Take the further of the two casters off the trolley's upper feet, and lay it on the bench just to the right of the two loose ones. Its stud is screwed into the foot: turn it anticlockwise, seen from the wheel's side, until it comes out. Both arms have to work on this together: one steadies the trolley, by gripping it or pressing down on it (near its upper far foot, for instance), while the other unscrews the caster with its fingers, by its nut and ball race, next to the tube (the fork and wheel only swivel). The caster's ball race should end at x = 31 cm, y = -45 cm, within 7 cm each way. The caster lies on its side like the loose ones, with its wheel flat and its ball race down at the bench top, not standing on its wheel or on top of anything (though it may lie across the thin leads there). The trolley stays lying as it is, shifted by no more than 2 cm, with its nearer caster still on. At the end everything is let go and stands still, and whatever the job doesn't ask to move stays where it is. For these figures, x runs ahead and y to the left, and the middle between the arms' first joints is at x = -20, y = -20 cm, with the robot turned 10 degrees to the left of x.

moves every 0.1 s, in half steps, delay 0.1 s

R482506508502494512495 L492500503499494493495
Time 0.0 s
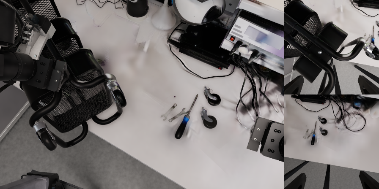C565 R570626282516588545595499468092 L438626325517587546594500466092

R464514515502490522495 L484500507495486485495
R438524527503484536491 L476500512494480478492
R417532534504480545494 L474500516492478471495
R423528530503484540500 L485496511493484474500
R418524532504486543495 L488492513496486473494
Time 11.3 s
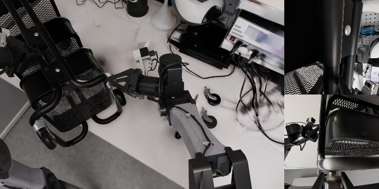C565 R473652332405518526523596516033 L417651353548570552558430540023

hold
R497500497
R497502497
R497502497
R499500497
R501500498
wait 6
R502500501
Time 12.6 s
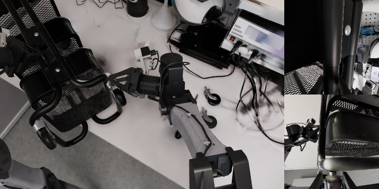C565 R473652332405518526523596516035 L417651353548570552558430540023

R501502503
hold
hold
R501502503500500500465
R501502503500500500465
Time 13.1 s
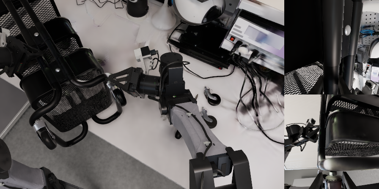C565 R473652333405519527523596515031 L417651353548570552558430540023

R500500500502500501474
R500500500502500501474
R500500500502500501474
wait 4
R500502500504500491490
R500504500507502483490
R500504500514502471490
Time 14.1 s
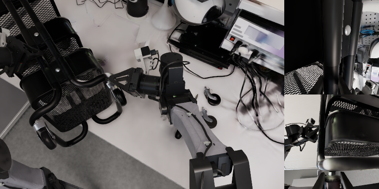C565 R473652333405519526524595517027 L417651353548570552559430540023

R501504498519502463490
R501502496525504454490
R503502497529508449490
R507502499531510445490
R508502497531510444490
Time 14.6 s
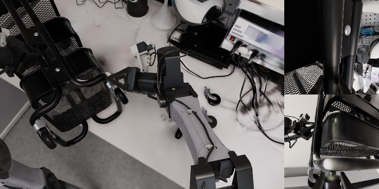C565 R473652333410533529542585532027 L416651353548570553558430541023

R508502497532510442490
R508502497534510443490
R510502497534508443490
R510500497534508443490
R510500497531508444490
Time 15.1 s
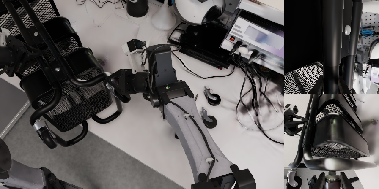C565 R473651333421549537561565546027 L416651353548570553558430541023

R510500497531508444490
R510500497533508444490
R512500496533508444490
R512500496533508444490
R513500494533508444490
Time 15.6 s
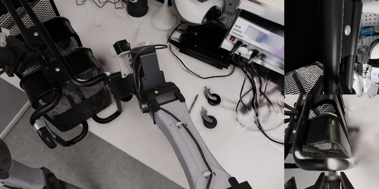C565 R472651333437560549576535555027 L416651353548570553558430541023

R515500495533508444490
R516500493532508446490
R516498493534508447490
R516498492534506449490
R516498492534506449490
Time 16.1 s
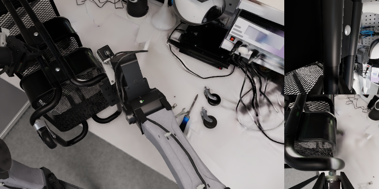C565 R472651332458565563581497558027 L416651353548570553558430541023

R516498492533506451490
R517498490529506456490
R517498490526506461490
R517500490522506468490
R515500489518506473490
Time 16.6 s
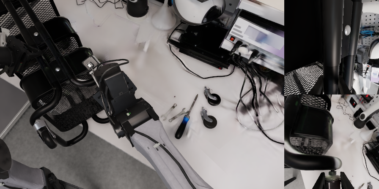C565 R472651332472562573577468556027 L416651353548570553558430541023

R515500491510506480490
R516498492505506487490
R516500492504506491490
R515500491503506493490
R513500490503506493490
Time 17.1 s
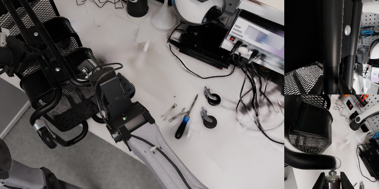C565 R472651331476561576574462555027 L416651353548570553558430541023

R515500491502506494490
R513500490
R510500491
R505498493
R498494495
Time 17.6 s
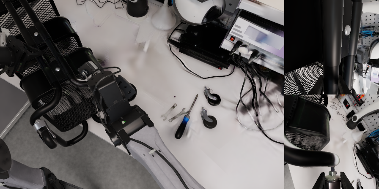C565 R473651331480560578575458552027 L416651353548570553558430541023

R498494495
R497494497
R495492496
R494494498
R494496500
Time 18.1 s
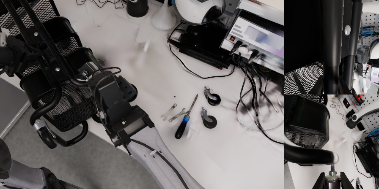C565 R474651330480560577575458552027 L416651353548570553558430541023

R494498500
R494498500
R494498500
R496498500
R497498501
R499496502
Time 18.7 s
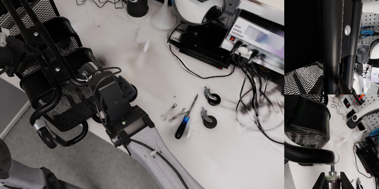C565 R473651330480561577574459552027 L416651353548570553558430541023

hold
R499496502
R499496502
R499496502
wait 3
R512498487
R524500473
R548506457500504500490
R568520448
R555524466
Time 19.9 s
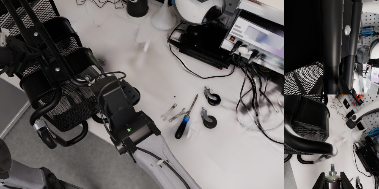C565 R478649324479560577575459552027 L416651353548570553558430540023

R561530477498508499490
R564534480500510500490
R573542473498510499490
R581538476500514500490 L500500500500500500514
R580532485504514501490 L500500500500500500505
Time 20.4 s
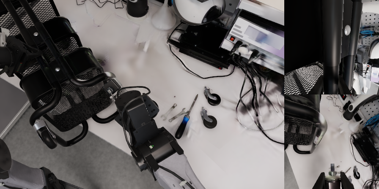C565 R492654317485562577578459548027 L416651353548570553558430540024

R581536487503516503490
R584542491501516503490 L499514504499500504516
R583544492502516501490 L503514508499502504519
R580544494502518501490 L500514506498500506511
R579546495502518501490 L495518507498500506500
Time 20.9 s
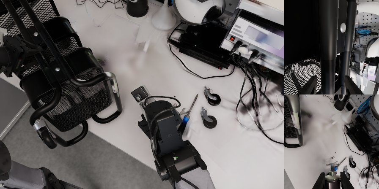C565 R508659315493562578583460539027 L416649352550568554556428540047

R579546497502518501490 L495518507498498506500
R581546498504520501490 L495518507498498506500
R580546500504520501490 L492512499496498505500
R580546500504520501490 L487506490495498502500
R579546502504520501490 L483500484493498501500
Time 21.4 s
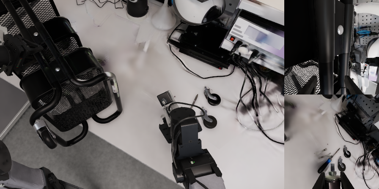C565 R527668313506563577589461525027 L416648353549568555558428538047

R578548504504520501490 L480492479493498501500
R578552504504520501490 L478486474
R578558505502520501490 L475486471
R578568505500520500490 L477486467494500500500
R576574505497520501490 L479484466
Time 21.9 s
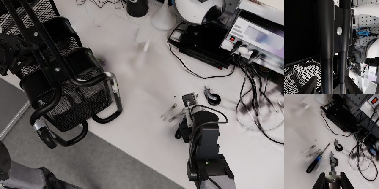C565 R542673313517561577592461511027 L414645352548569555558429539047

R576572505497518501490 L482482465
R576570505500518500490 L486480466494504498500
R576572505500518500490 L487478467495504496500
R572574503500518500490 L488478465495504496500
R572574503502516501490 L491486468494504493500
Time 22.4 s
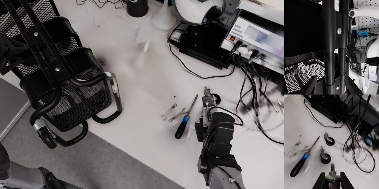C565 R559685315529563572592462497027 L409640348545570555560430540047

R570572502502516501490 L495488470494504493500
R570574502502516501490 L498490473495504491500
R568576502502514501490 L500496478495504491500
R567574505502512501490 L502500484495504491500
R568570508504512500490 L503504486495502491500
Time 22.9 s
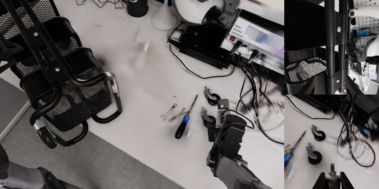C565 R573698314536565567592463486027 L407638345545570555560431540047

R566566514505512498490 L503504488495502491500
R566564518508510497490 L503504488495502491500
R564566517507510499490 L503504488497502492500
R559572513505510498490 L503504493497502492500
R555576509505508498490 L501504496498502495500
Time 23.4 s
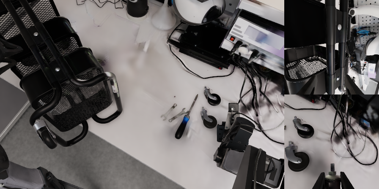C565 R585710316541565564591463479027 L408638344546570554559430540047

R543572506505506498490 L503504499
R536574502503506497490
R530570501503504497490
R523564501503504497490
R517560494
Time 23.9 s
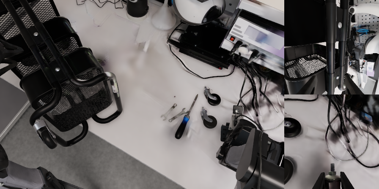C565 R593723319545564563589463474027 L408638344548570553558429540047

R512554492
R510550491
R506548490
R503540486
R502540486
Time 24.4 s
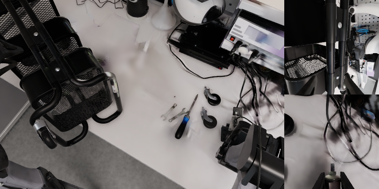C565 R595728320546562563588462472027 L408638344548570553558429540047

R500542485
R500546485
R497548481497502503490
R497544480
R497536480
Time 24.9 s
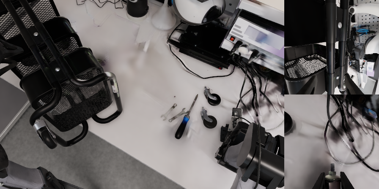C565 R595731320546562563588462472027 L408638344548570553558429540047

R497532481
R497532481
R497532480
R497532480
R497528481
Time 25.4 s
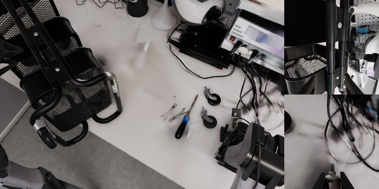C565 R595732320546562563588462472027 L408638344548570553558429540047

R497516486
R497506492
R496502494
R496506494
R495508491
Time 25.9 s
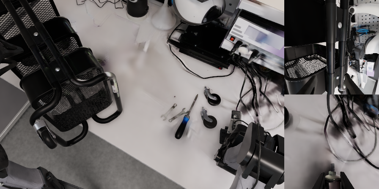C565 R596734319547562563588462472027 L408638344548570553558429540047

R496506494
R498506495
hold
hold
hold
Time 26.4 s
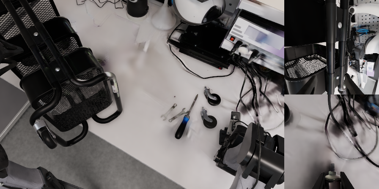C565 R595735318546563563588463472027 L408638344548570553558429540047

hold
hold
R500500500500500500516
R500500500500500500516
R500500500500500500514
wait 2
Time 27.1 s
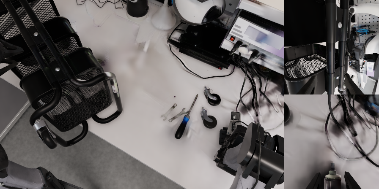C565 R595735318546563563588463472042 L408638344548570553558429540047

hold
R496482499500500500505
R495464496500500500505
R489436489500500500508
R491402490503500499505
R490380492503500497506
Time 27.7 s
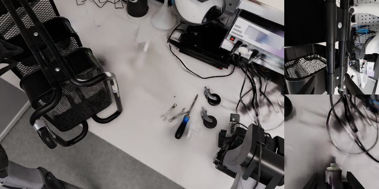C565 R593733315545565561589463473050 L408638344548570553558429540047

R487384488
R482410480
R477434471495500502500
R479464477492500503500
R485484483492500503500
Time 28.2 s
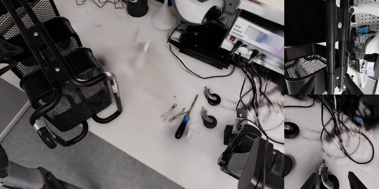C565 R592713313547560565588462471054 L408638344548570553558429540047

R490492492492500503500
R491494494495502502500
R493490497
R494486500
R498486499
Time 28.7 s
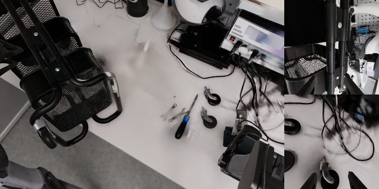C565 R591713312546563563589463472054 L408638344548570553558429540047

R498488499
R498496499
R497502497
R499502497
hold
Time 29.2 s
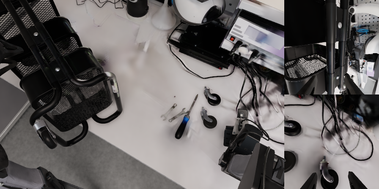C565 R591712312546563563589463472054 L408638344548570553558429540047

hold
hold
hold
hold
hold
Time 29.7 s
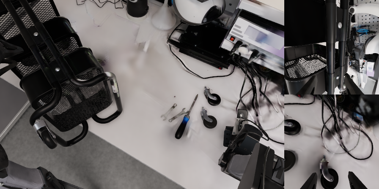C565 R591712311546563562588463471054 L408638344548570553558429540047

hold
hold
hold
hold
hold
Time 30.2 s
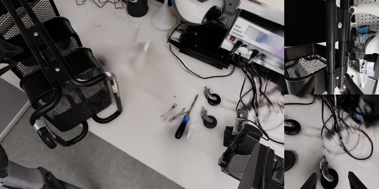C565 R591712311546563562588463471054 L408638344548570553558429540047

hold
hold
hold
hold
hold
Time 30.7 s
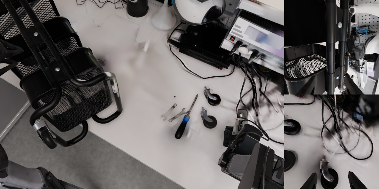C565 R591712311546563562588463471054 L408638344548570553558429540047

done
